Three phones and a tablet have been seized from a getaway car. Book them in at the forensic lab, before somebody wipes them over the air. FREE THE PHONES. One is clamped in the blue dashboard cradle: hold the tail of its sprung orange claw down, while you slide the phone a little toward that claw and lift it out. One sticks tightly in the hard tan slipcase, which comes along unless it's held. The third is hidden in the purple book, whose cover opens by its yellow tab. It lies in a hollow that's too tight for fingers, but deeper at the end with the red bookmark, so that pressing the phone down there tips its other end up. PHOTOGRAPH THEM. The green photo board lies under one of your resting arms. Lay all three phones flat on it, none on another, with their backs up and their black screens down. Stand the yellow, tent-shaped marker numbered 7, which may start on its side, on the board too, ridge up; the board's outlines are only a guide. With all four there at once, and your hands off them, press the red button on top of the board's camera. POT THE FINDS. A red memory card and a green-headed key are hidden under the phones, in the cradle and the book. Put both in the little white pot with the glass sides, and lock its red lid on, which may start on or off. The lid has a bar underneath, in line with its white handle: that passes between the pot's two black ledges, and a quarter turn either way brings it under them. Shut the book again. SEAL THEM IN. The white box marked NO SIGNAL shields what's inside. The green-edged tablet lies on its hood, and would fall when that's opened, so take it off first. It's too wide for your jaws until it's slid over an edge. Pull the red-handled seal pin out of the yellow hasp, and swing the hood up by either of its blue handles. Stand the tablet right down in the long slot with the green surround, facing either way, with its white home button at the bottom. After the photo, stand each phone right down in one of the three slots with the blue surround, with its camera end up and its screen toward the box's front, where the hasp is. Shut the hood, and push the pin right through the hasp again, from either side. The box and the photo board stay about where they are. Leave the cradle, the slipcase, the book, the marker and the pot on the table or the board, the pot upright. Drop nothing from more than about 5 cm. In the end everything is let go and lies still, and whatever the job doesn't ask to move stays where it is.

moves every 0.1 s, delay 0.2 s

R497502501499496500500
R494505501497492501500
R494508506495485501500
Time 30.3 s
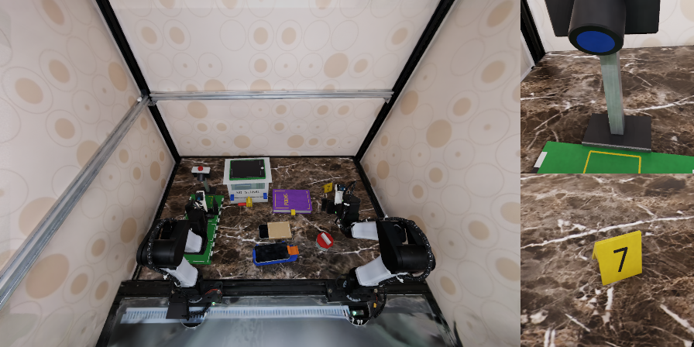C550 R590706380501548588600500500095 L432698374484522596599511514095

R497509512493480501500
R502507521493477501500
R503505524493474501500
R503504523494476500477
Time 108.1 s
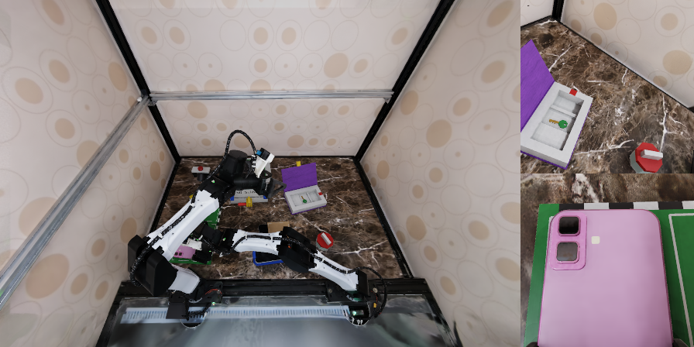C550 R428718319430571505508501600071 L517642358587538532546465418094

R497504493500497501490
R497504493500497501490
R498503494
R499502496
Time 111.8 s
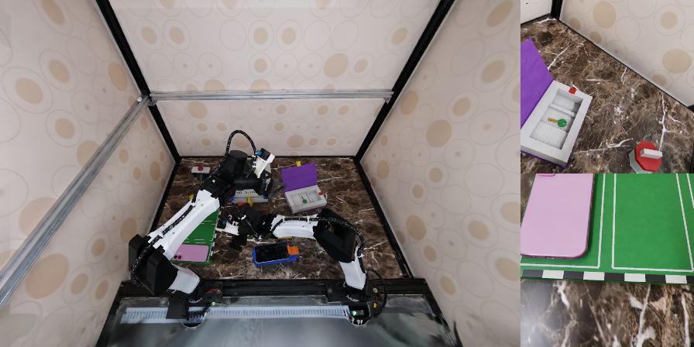C550 R464707330424565500501501600094 L517643358587539531545464418094

R542486511501495505500
R541487510501495505500
R541489509501495505500 L500499499
R542491506501495504500 L499501498501501501500
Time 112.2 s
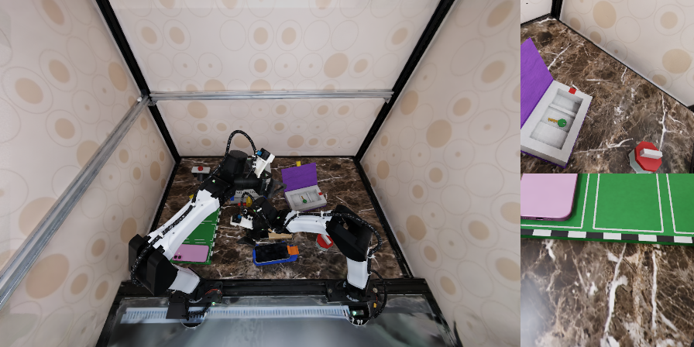C550 R478706336422563499500500600094 L517643358587539531545464418094

R543492505501494504500 L499503498502502501500
R543493504500494504500 L496512496504504503500
R544495502500494503500 L494521493505506504500
R546499499499494502500 L490534491506508507500
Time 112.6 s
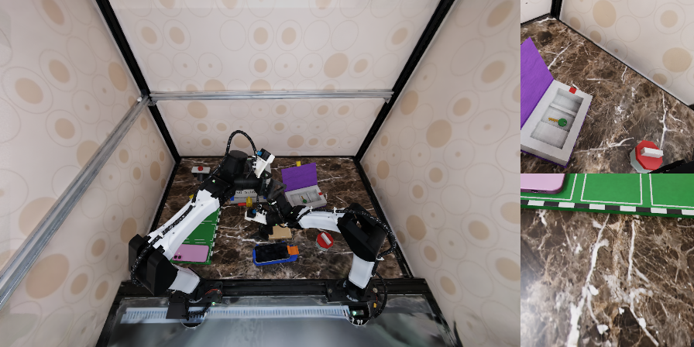C550 R491705341420561499498499600094 L517643358587539531545465418094

R547502495498494501500 L486538490507509507500
R547504493497494501500 L485535489509510507500
R547505492496494501500 L485533488510510506500
R547507489496494501500 L485532488510511506500
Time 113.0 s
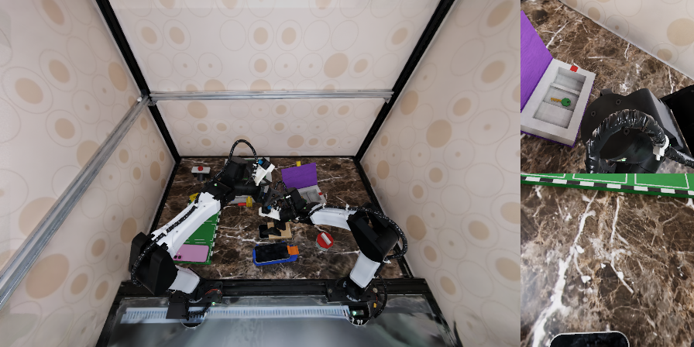C550 R505705346419558499497498600094 L515655356585546525541470414094

R546508487496494501500 L485533488510511506500
R546510484496494501500 L486534489510511506500
R545510482495494501500 L486536488509511507500
R544511481495494501500 L486536489509511507500
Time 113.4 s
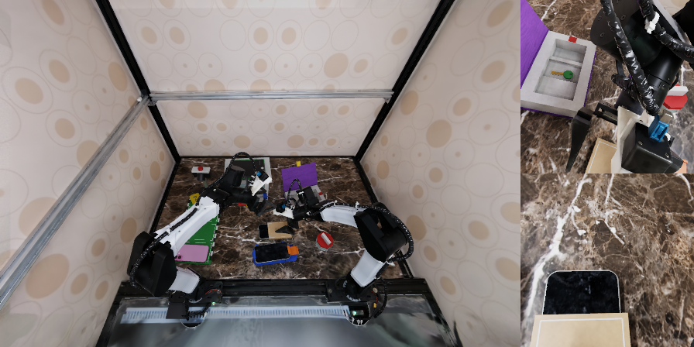C550 R519707348419558498496497600094 L510668353583552520535478409094

R543511480495495501500 L486537490509511507500
R538512479495496501500 L486541490508510507500
R534513479494496501500 L486544489507510507500
R523510480493497501500 L486545490507510508500
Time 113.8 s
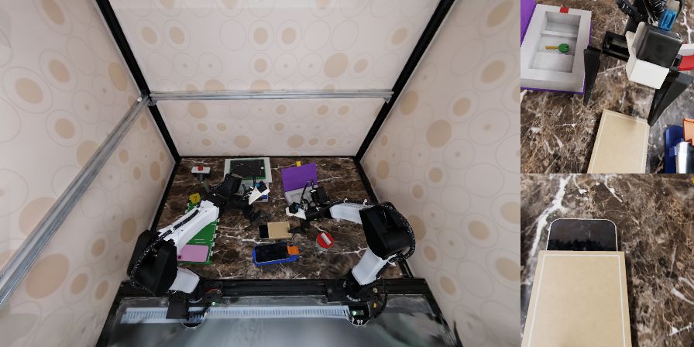C550 R533711349419558498495496600094 L506679350581557516528487405094

R515508482493498501500 L486545491507510508500
R507506482492498501500 L486544492507510508500
R504505482491498502500 L486543493507509508500
R503505482490499502500 L488533495505507506500
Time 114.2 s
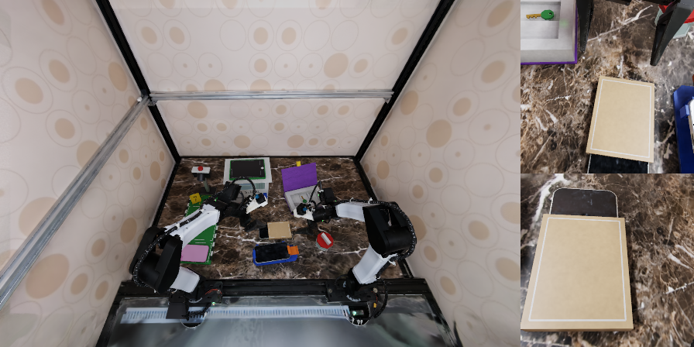C550 R540713350419559500494492600094 L502692346577563511519494402094

R502505482490499501500 L489528495504505506500
R502504483490500501500 L490525496504504505500
R502503483490500501500 L490526495502503505500
R502503484491500501500 L489526494501502505500
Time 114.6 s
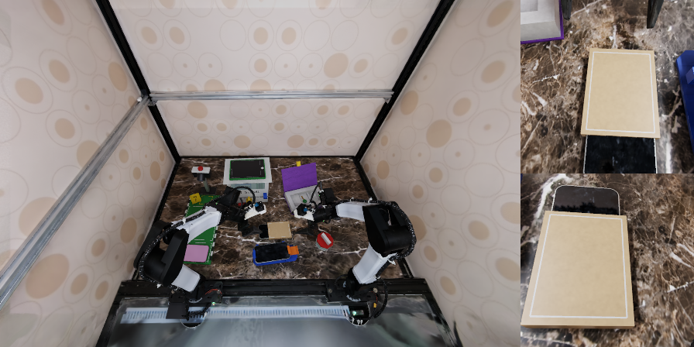C550 R540713349419559499493492599094 L500701345575566508511500401094

R502503488493500501500 L490521496500501505500
R501502492495500501500 L491517495500501504500
R500501496 L492516495499501504500
L491518494498500504500
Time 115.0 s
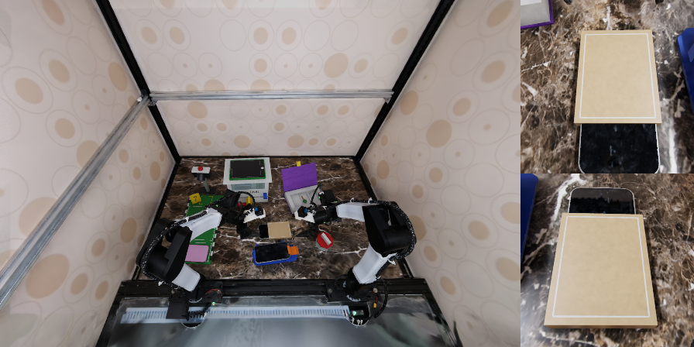C550 R541714346418557495493499600094 L498705344573568507507503400094

L491519493497500504500
L491518493497499504500
L492515493496499503500
L493513494496499503500
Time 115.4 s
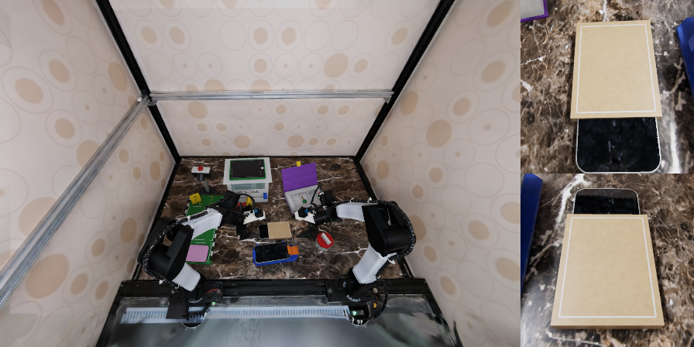C550 R541714345418557494493501600094 L498708343572569506506503400094

L493511494496499503500
L493510494496498503500
L493509494497498502500
L493509494497498502500
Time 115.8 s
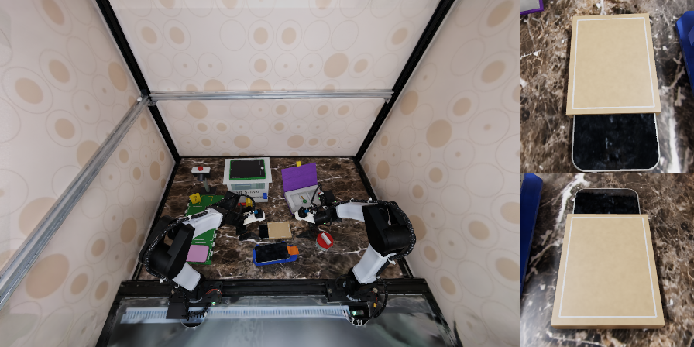C550 R541714345418557494493501600094 L497709343572569506505503400094

L494508495497499502500
L497504498
L498502499
L499502498
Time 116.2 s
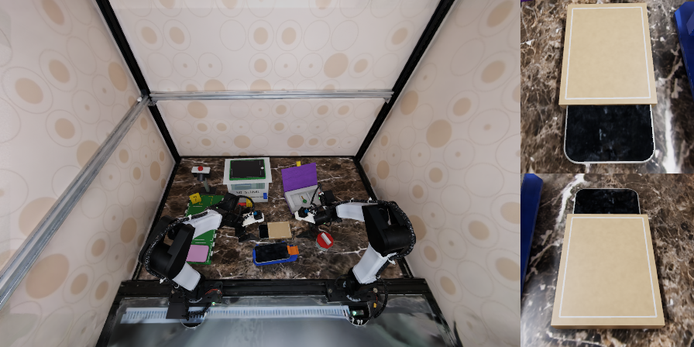C550 R541714345418557494493501600094 L496711342571571505506501400094

L499502499
L500501499
hold
hold
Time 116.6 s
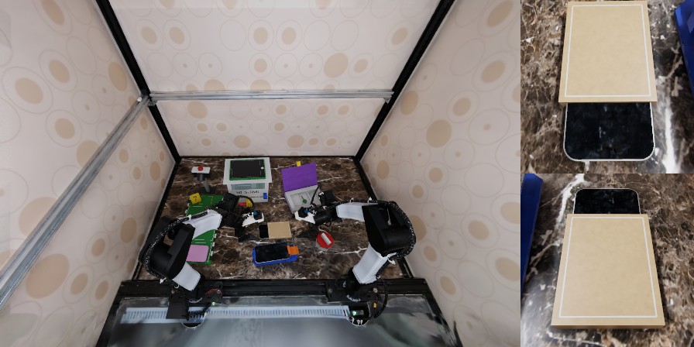C550 R541714345418557494493501600094 L496711342570571505506501400094

hold
hold
R497500504502501500500 L504499504502499499500
R493501508503501500500 L507499507503499499500
R486505508504502500500 L514504509504499498500
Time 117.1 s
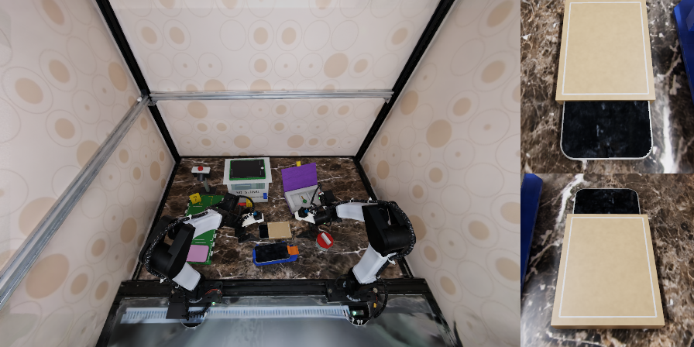C550 R541714345418557494493501600094 L496711341570571504507500400094

R480509508504502500500 L520509510504499497500
R477513503502501500500 L525513508504499497500
R477514504 L526516505503499498500
R482513503500502498500 L522515503502499498500
